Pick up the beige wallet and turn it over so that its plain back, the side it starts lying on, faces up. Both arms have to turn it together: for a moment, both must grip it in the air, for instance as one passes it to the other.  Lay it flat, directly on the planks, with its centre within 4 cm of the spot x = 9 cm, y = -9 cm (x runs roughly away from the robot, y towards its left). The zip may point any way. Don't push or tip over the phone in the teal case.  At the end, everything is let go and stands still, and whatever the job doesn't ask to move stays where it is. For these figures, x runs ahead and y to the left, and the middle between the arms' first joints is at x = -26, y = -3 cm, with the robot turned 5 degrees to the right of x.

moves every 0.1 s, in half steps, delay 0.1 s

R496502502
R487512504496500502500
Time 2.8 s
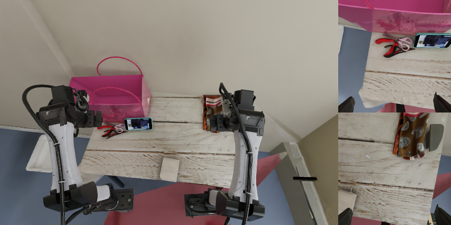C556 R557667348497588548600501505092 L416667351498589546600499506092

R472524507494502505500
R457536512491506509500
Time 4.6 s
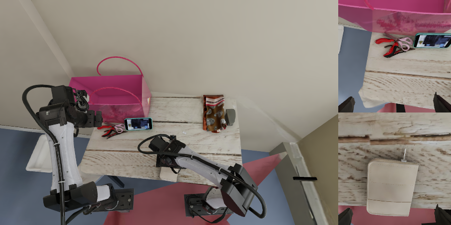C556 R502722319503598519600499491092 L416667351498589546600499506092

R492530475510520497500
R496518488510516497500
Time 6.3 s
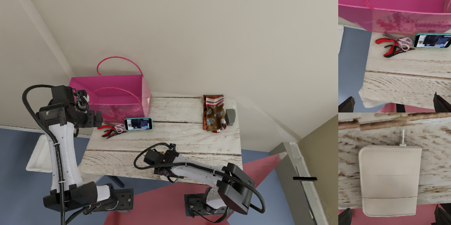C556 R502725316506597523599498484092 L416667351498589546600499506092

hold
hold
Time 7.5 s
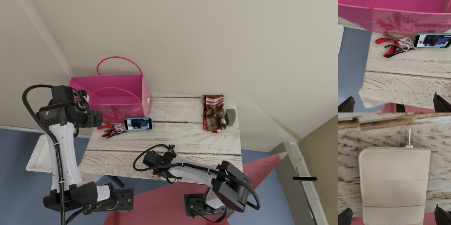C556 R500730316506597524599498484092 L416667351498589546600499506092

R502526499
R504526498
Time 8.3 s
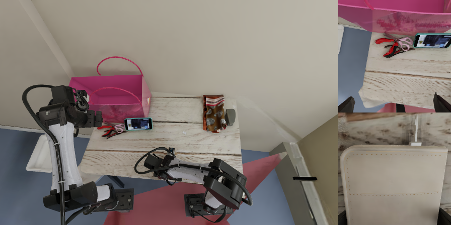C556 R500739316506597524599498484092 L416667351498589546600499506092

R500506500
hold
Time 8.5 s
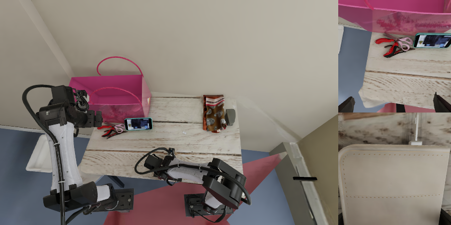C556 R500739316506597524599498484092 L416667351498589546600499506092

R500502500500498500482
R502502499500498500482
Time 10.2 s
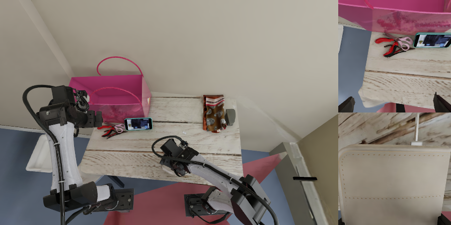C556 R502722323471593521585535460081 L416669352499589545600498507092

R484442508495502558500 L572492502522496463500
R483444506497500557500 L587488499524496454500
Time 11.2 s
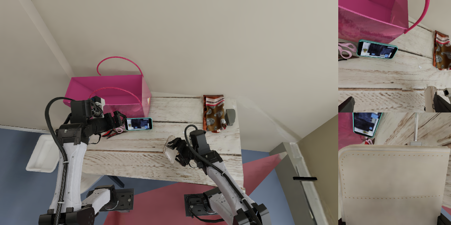C556 R501705335423554533540582458081 L447671354541567562584445505092

R485428501519480556500 L597498488494510443500
R485428501519476553500 L598500485491512442500
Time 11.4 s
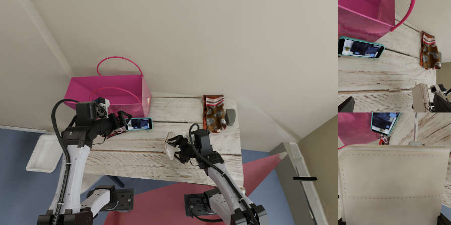C556 R500701338416540536529590466081 L454672355551561561576435503092

R486432498519474548500 L598500485488512444500
R487442495518470540500 L592504483485514447500
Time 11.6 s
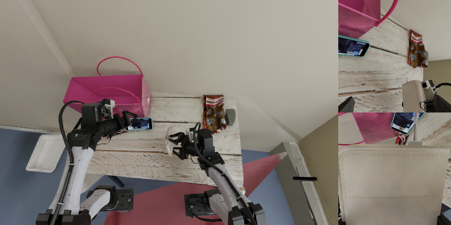C556 R499694341410522537515597479081 L463673355562552558564423500092

R488452493513470531500 L585504482485514452500
R491462491510472524500 L569504482485512461500
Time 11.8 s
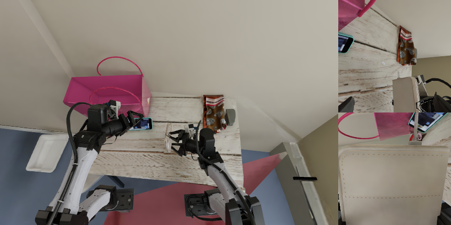C556 R498690343406513533509599486081 L469674355569546555555417501092

R488468490508476516500 L556504481487510469500
R488476488508480512500 L546502484489508474500
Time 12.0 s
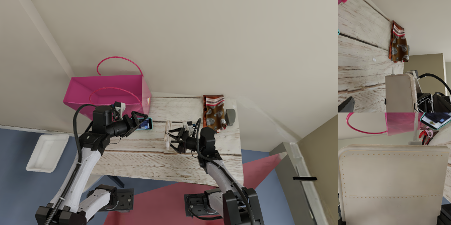C556 R497689343405509530506599488081 L473675355572544553551414502092

R487476491509482509500 L538502486492508479500
R489478492510484506500 L533502486493508481500
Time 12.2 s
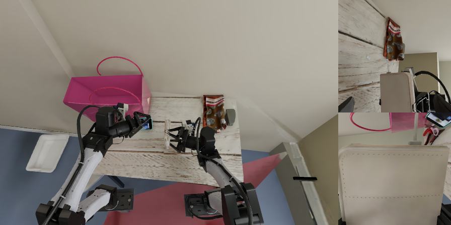C556 R496687344404506529503600491081 L475676355575541552546411503092

R489480492506486504500 L528500488496506484500
R489476492511486504500 L525500488496506487500
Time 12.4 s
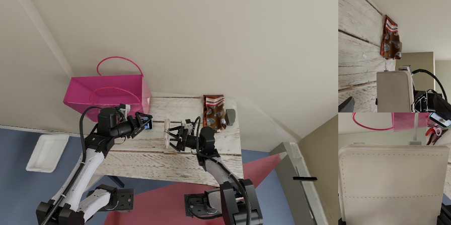C556 R496688344404505528503599490081 L477677355577538551543410503092

R488470493513486505500 L523500488496506488500
R488468495515486504500 L524498490498506487500
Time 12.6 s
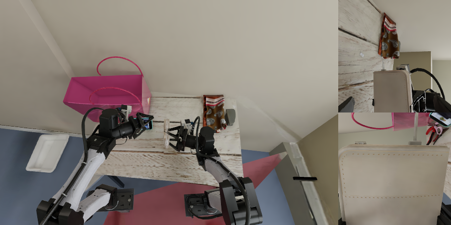C556 R495688344404504527502600491081 L479677355578537551541409504092

R488468495513488505500 L522500491499506489500
R490468494513488505500 L515500490496506493500
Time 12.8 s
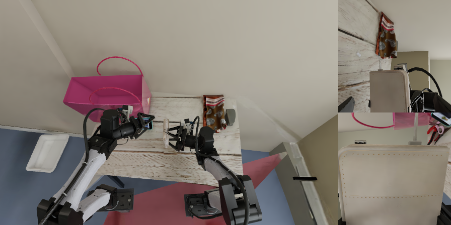C556 R495688344403503526501600492081 L480677354579535550538408503092

R493468495513490503500 L510498493497506495500
R495472494510490502500 L508496494500506496500
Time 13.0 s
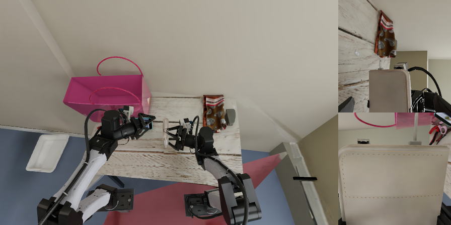C556 R495687344403503526501600493081 L481677354579535550538407504092

R495472494512490501500 L508496494501506497500
R495472494512490501500 L507496492501506497500
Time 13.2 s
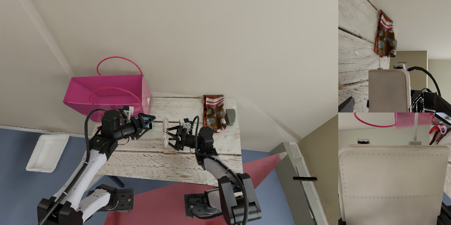C556 R495687344403503526501600493081 L481677354579534550537407504092

R495472494512490501500 L507496492501506497500
R495472494512490501500 L507496492501506497500
R495472494512490501500 L507496492501506497500
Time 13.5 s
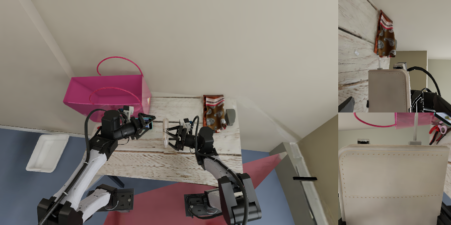C556 R494686344403502524501600493081 L481677354580534550537407504092

R496474496512492501500 L507496492501506497500
R498482496509494500500 L506498495
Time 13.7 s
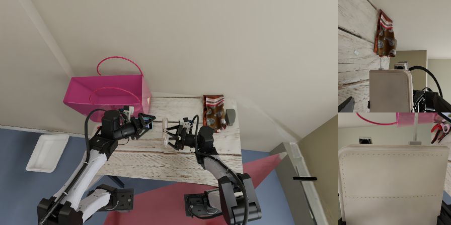C556 R494685344403502523500600495081 L481677354580534549537407504092

R498490496505498502500 L504498496
R499492498 L503498496
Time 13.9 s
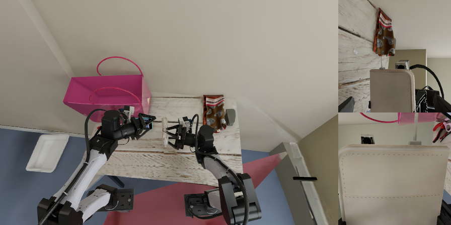C556 R494685344402501522501600496081 L481677354581534549537407504092

R500492500
hold
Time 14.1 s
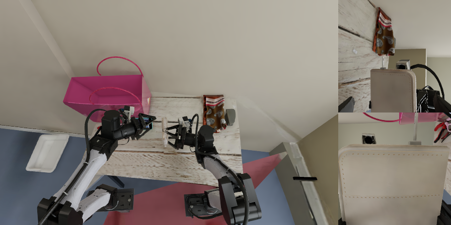C556 R494684344402501522500600497081 L481677354581533548536407503092

hold
hold
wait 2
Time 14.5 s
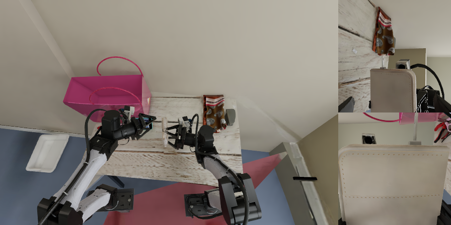C556 R494684344402501522500600497081 L482677353581533548536407503092

hold
hold
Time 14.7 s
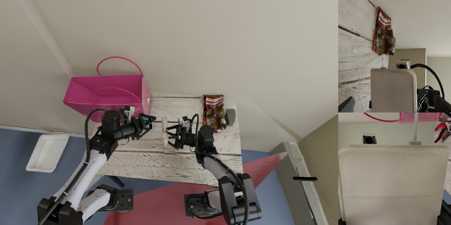C556 R494684344402500522500600497081 L482677353581533548536407503092

hold
L523502497
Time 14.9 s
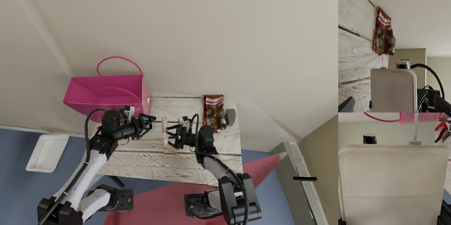C556 R494684344402500522500600497081 L482677353582533548536407503092

L545508496
L549518500
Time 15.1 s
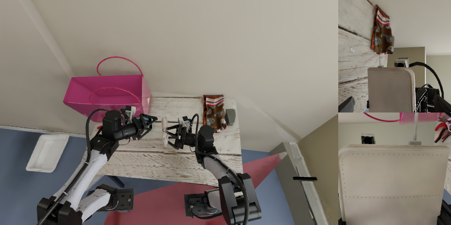C556 R494684344402500522500600497081 L488676351584531544535406499092

L539532512495490503500
L525542519493486504500
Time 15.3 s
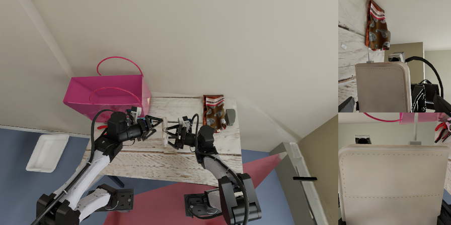C556 R494684344402500522500600497081 L492678351585531544535406499092

L514546520494486505500
L503548519495488503500
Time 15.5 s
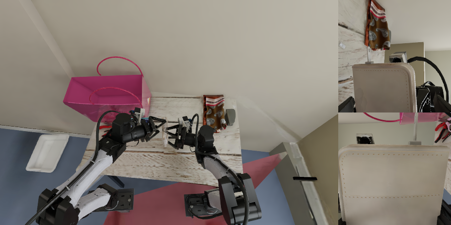C556 R494684344402500522500600497081 L493680351584531544535406500092

L497550517496490502500
L495548513496490500500
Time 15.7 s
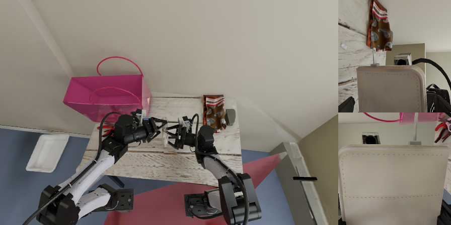C556 R494684344402500522500600497081 L494683352584530545534406500092

L496542511496492497500
L498538510494492492500
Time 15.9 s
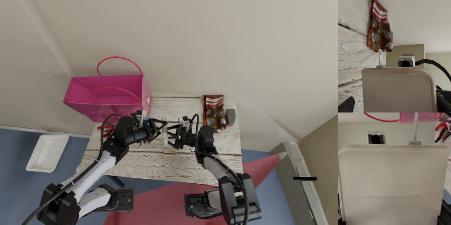C556 R494684344402500522500600497081 L494684352584527546532405498092

L500538509491492487500
L501536506489494483500
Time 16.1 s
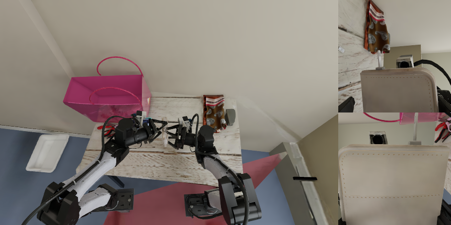C556 R494684344402500522500600497081 L495684352585522547527404496092

L503536505486494480500
L503532505485494478500
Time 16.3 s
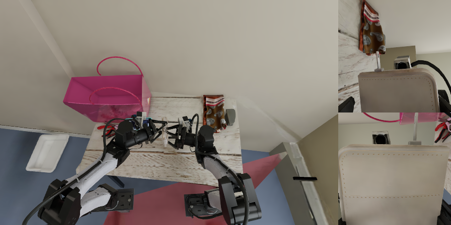C556 R494684344402500522500600497081 L495684353586515548521402494092

L504530504482496478500
L503522505483496479500
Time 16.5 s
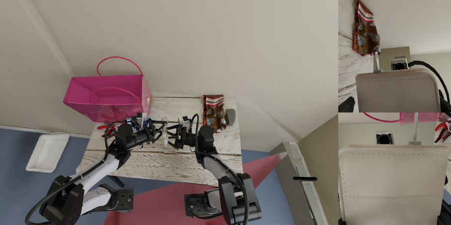C556 R494684344402500522500600497081 L496684353587509548513401494092

L503516505484498481500
L500508504485496483500
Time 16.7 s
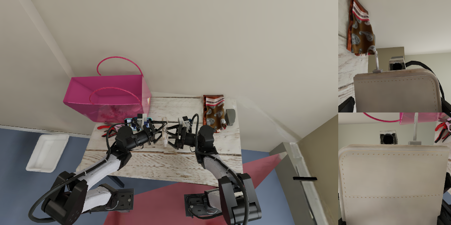C556 R494684344402500522500600497081 L496684353588504548507400496092

L500504504486498485500
L500504504488498490481
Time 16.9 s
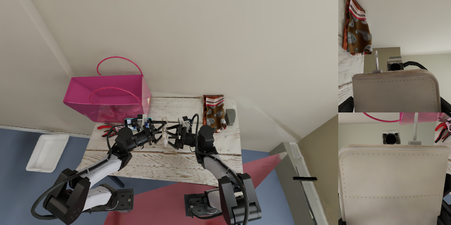C556 R494684344402500522500600497081 L497684352588501548502400498088

L499508507491498495481
L498508505493498499490
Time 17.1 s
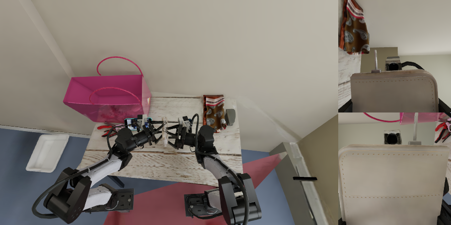C556 R494684344402500522500600497081 L497684353588500548501400498081

L498508505493498499492
L498508505493498499492
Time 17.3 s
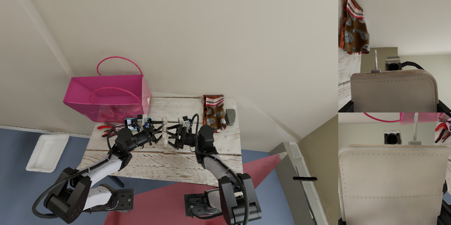C556 R494684344402500522500600497081 L497684353588500548501400498081

L498508505493498499492
L498508505493498499490
L498508505493498499490
L498508505493498499490
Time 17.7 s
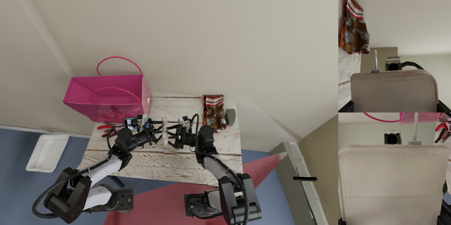C556 R494684344402500522500600497081 L497684353588500548501400498081

L498508505493498499490
L500508504495498498490
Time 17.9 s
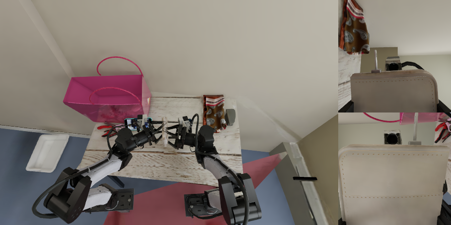C556 R494684344402500522500600497081 L497684353588500548501400499081

L500506504
L499506503
